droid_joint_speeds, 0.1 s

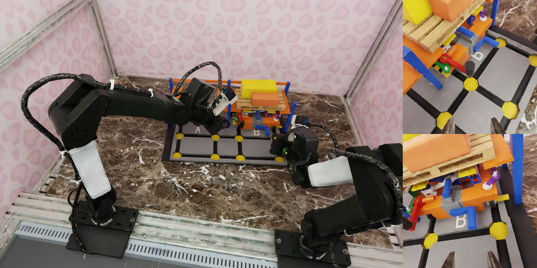R joints 14 75 13 42 0 21, 333 -216 100, 89 24 -38, 11 -93 -34, 29. L joints -42 92 60 -4 6 6, 331 -23 150, 49 -60 -63, -77 -63 0, 34. Camera -278 -32 746, 67 10 -74, 15 -99 0

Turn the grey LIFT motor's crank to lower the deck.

[0.00, 0.00, -0.02, 0.05, 0.00, -0.01, 0.68, 0.00, -0.06, -0.05, 0.00, 0.00, 0.00, 0.65]
